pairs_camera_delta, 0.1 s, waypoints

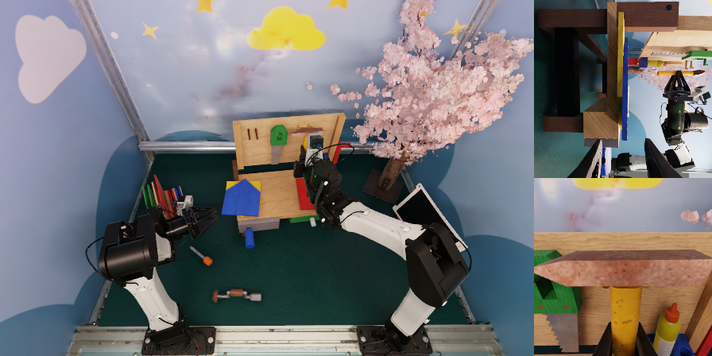R 121 -90 824, -12 -77 63, 99 -7 9, 20. L -181 123 885, 88 -34 33, 4 -64 -76, 40. Camera 897, 1 -63 -77

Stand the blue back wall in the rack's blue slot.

R: position x=-1 y=-2 z=-2 rotation rx=+0.7 ry=-0.8 rz=+0.2 grip=-20 | L: position x=+1 y=+0 z=+0 rotation rx=+0.4 ry=+0.2 rz=+0.1 grip=+1
